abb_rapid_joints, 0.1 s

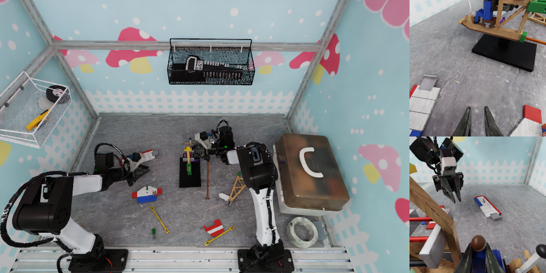R joints 16 131 75 36 -76 -20, 425 -12 104, -4 99 -9, 100 4 0, 15. L joints 1 94 35 14 49 39, 344 181 69, 46 -75 -47, -86 -52 -1, 16. Camera -117 -75 883, 63 -1 -78, 0 -100 1
T_ROB_R: MoveAbsJ [16.2,131.4,75.0,36.4,-75.6,-19.7], vmax, fine, tool0;
T_ROB_R: g_MoveTo 14.6;
T_ROB_L: MoveAbsJ [0.5,93.7,34.6,13.6,49.5,38.9], vmax, fine, tool0;
T_ROB_L: g_MoveTo 16.3;

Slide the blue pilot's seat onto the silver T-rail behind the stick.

T_ROB_R: MoveAbsJ [16.0,131.4,75.4,35.2,-76.1,-20.5], vmax, fine, tool0;
T_ROB_R: g_MoveTo 27.3;
T_ROB_L: g_MoveTo 16.9;
